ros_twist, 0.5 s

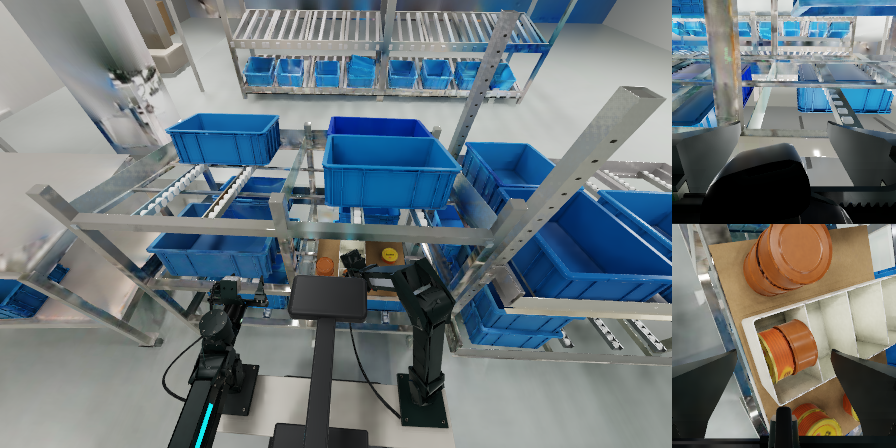R 365 -51 86, 48 20 -85, 86 -27 42, 84. L 245 255 259, 100 -3 -9, 3 100 -1, 84. Camera -113 -30 951, 65 3 -76, 5 -100 0

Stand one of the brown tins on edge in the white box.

right_twist: {linear: {x: 0.047, y: 0.072, z: -0.038}, angular: {x: 0.45, y: 0.31, z: -0.29}}
right_gripper: {position: 0.084}
left_twist: {linear: {x: 0.000, y: 0.000, z: 0.000}, angular: {x: 0.00, y: 0.00, z: 0.00}}
left_gripper: {position: 0.084}
